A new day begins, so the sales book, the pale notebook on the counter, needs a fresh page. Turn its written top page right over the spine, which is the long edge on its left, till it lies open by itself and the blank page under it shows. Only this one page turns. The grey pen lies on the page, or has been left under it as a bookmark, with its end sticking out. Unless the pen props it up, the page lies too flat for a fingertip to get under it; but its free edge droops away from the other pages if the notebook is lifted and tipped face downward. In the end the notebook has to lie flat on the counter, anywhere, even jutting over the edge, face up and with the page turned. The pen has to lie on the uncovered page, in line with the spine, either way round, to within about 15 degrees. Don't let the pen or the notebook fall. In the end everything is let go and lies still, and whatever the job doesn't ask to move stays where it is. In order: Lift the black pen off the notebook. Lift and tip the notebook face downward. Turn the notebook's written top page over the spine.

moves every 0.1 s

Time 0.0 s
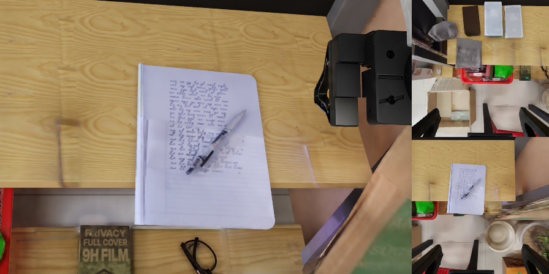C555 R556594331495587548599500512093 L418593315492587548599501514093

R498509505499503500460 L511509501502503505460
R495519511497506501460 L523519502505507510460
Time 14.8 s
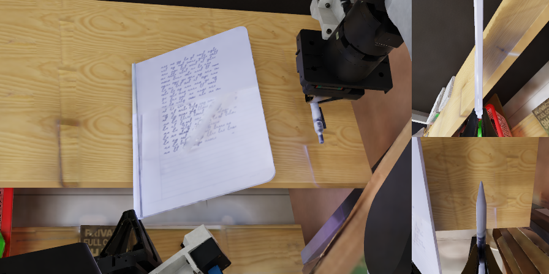C555 R563640365498598519600501506009 L512667335496510599557582494007

L502480502505492411495
L502480502504492411494
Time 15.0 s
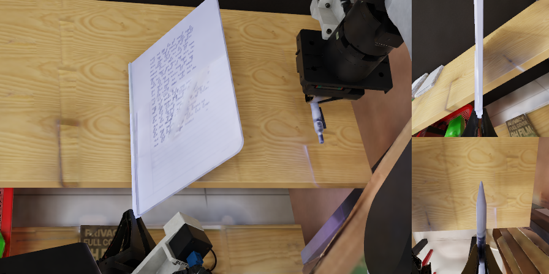C555 R563640365498598519600501506009 L512667335496510599584554498007

L502481502504492412494
L501481502504492416495
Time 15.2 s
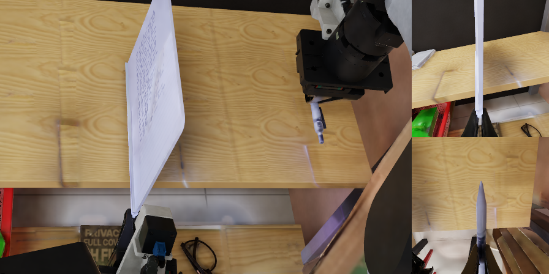C555 R563640365498598519600501506009 L513666335496510599600507503007

L501482502504493420495
L501483501503494442494
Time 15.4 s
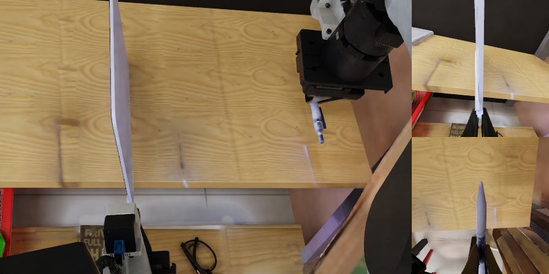C555 R563640365498598519600501506009 L513666335496510599595471506006

L501485501503496464495
L500486501502497481495
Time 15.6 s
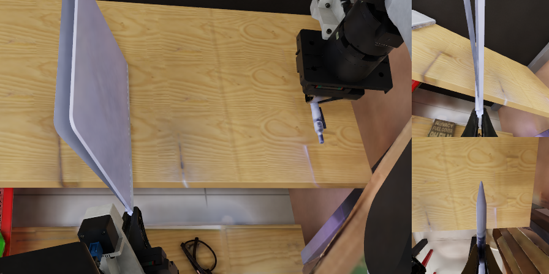C555 R563640365498598519600501506009 L513665335496509600589455507006

L499487502502498490495
L499487502501498494495
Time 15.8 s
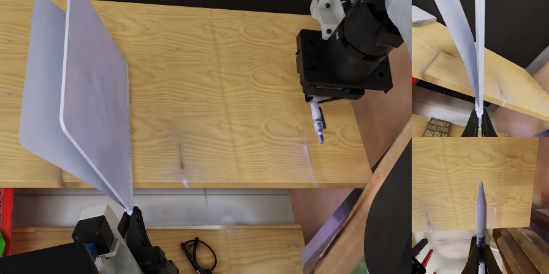C555 R563640365498598519600501506009 L513665335496509600587451508006

L500487501501498497495
L500488501
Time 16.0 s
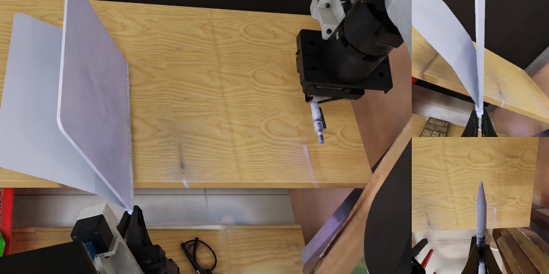C555 R563640365498598519600501506009 L513664336496509600586449508006

L500489501
L498493501501500512495
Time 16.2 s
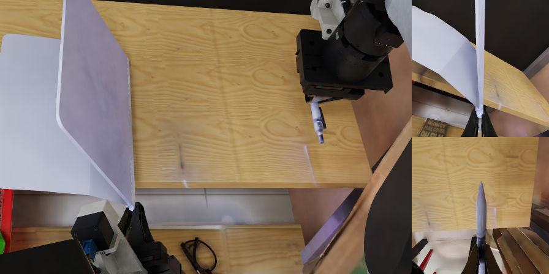C555 R563640365498598519600501506009 L513662336496509600586449508006

L499497500500501525495
L499499500500502540495
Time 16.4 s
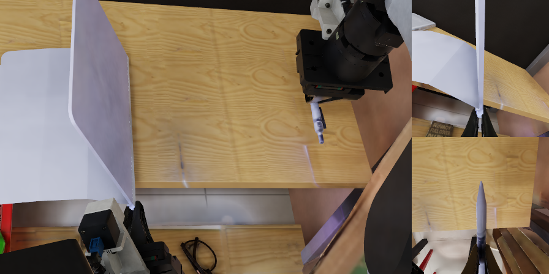C555 R563640365498598519600501506009 L513662336496508600591459507006

L499499500499503550495
L500499500499504559495
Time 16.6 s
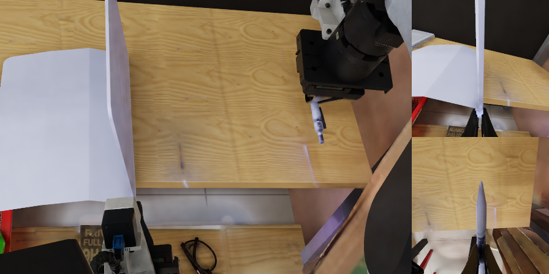C555 R563640365498598519600501506009 L513662336495508600597475507006

L500499500499505565495
L500499500499505568495
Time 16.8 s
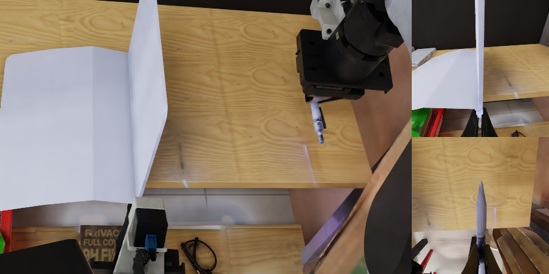C555 R563640365498598519600501506009 L513662336495508600599512504006

L500499500499505570495
L500499500499505570495
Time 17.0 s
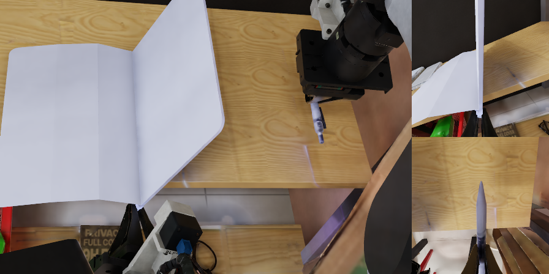C555 R563640365498598519600501506009 L513662336495508600593537501006

L500499500499505571495
L500499500499505569495
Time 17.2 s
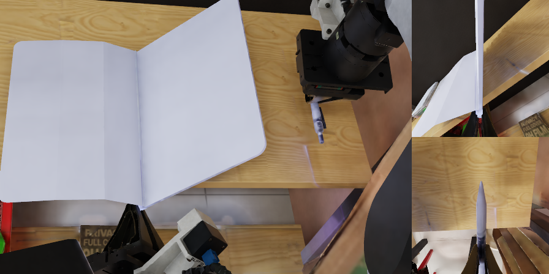C555 R563640365498598519600501506009 L513662336495508600569572497006

L500498500499505567495
L500498500499505564495
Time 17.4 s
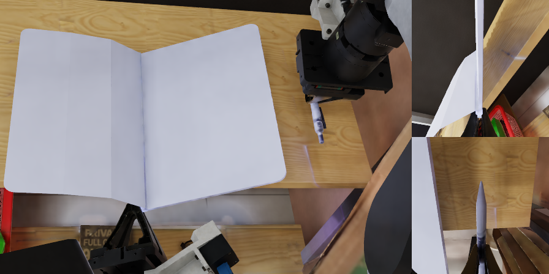C555 R563640365498598519600501506009 L513663336495509600549587495006

L501498500499505560495
L501501500500503541495
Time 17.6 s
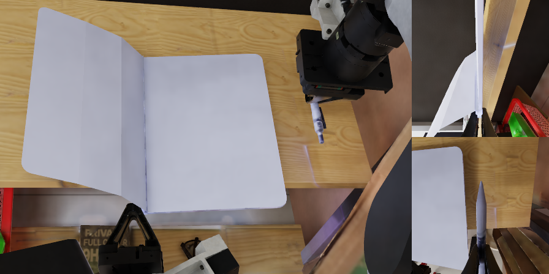C555 R563640365498598519600501506009 L513663336495509599513599491006

L501504500501502524495
L501506500501501510495
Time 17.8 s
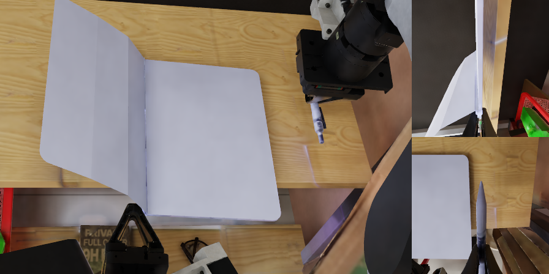C555 R563640365498598519600501506009 L512663336495509599499600491006

L501506501502501503495
L501509501
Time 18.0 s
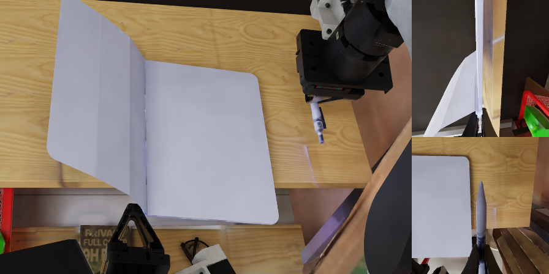C555 R563640365498598519600501506009 L512664335495509599496599491006

L501511501
L502512500502500497495
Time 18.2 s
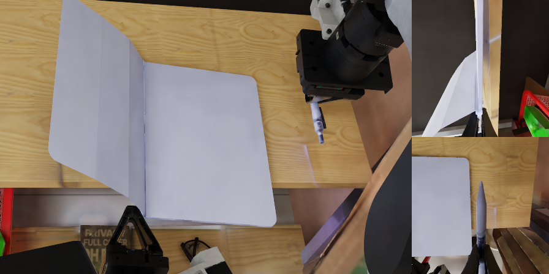C555 R563640365498598519600501506009 L512665335495509599496599491006

L503512501501500497495
L503511501
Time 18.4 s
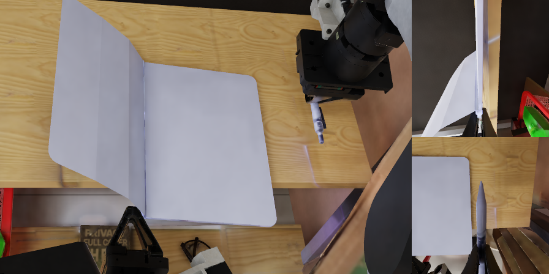C555 R563640365498598519600501506009 L512665335495508600496600491006

L502509501
L501509500
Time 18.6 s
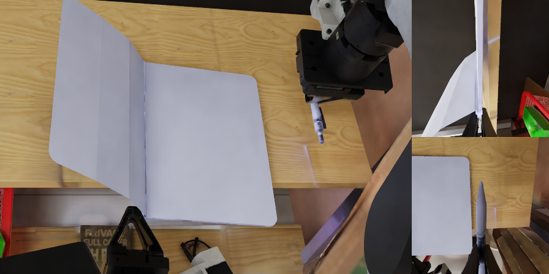C555 R563640365498598519600501506009 L512665336495508600496600491006

L501509500
L501509500
L501509500
